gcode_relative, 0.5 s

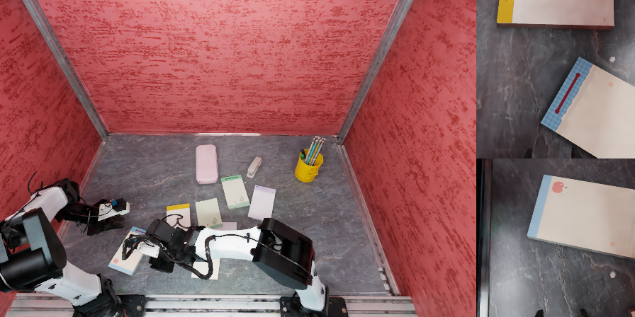R 129 189 84, 4 64 -76, 100 -9 -2, 23. L 243 327 89, 15 -55 -82, -97 -22 -3, 23. Camera -118 -63 884, 63 -1 -77, 1 -100 2

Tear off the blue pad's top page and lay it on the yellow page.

T1 G91 G1 X-17.2 Y22.7 Z-7.9 A-0.4 B0.0 C-0.2 S24.0
T2 G91 G1 X-0.4 Y-0.1 Z0.4 A0.1 B-0.2 C0.1 S23.7
